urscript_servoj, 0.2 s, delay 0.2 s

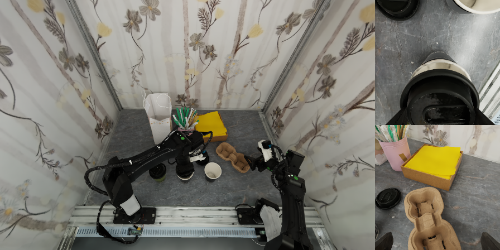R joints -26 42 32 -30 -49 -32, 253 -285 191, 78 45 -43, 50 -87 -1, 93. L joints -51 94 84 -76 3 19, 190 62 157, 1 -7 -100, -94 -34 1, 70. Camera -128 56 883, 63 -1 -78, 0 -100 1
servoj([-0.4496, 0.7378, 0.5513, -0.5187, -0.8467, -0.5645]) # right
rq_move(1) # right
servoj([-0.8941, 1.6448, 1.4713, -1.3316, 0.0495, 0.3234]) # left
rq_move(64) # left

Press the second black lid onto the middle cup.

rq_move(0) # right
servoj([-0.8991, 1.6462, 1.4293, -1.2824, 0.0519, 0.3152]) # left
rq_move(71) # left
